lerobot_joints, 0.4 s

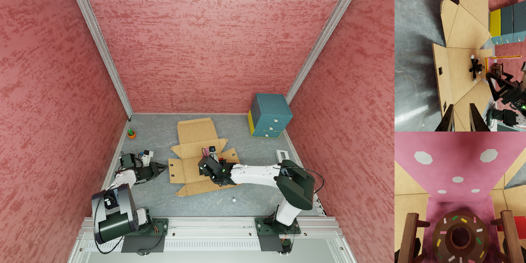R joints 59 101 58 -15 33 42, 290 -5 78, 70 10 -70, 14 -99 0, 93. L joints 20 74 28 -21 60 -9, 256 242 96, 46 -75 -47, 0 -53 85, 21. Camera -130 85 869, 64 -2 -77, -1 -100 2
{"right_j1.pos": 59.1, "right_j2.pos": 100.9, "right_j3.pos": 58.2, "right_j4.pos": -14.7, "right_j5.pos": 33.1, "right_j6.pos": 41.7, "right_grip.pos": 99, "left_j1.pos": 19.9, "left_j2.pos": 73.5, "left_j3.pos": 27.7, "left_j4.pos": -21.5, "left_j5.pos": 59.9, "left_j6.pos": -9.3, "left_grip.pos": 23}

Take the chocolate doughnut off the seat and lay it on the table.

{"right_j1.pos": 63.4, "right_j2.pos": 93.0, "right_j3.pos": 57.6, "right_j4.pos": -24.5, "right_j5.pos": 33.7, "right_j6.pos": 45.0, "right_grip.pos": 100, "left_j1.pos": 5.2, "left_j2.pos": 69.1, "left_j3.pos": 36.5, "left_j4.pos": -31.3, "left_j5.pos": 49.1, "left_j6.pos": -4.5, "left_grip.pos": 37}
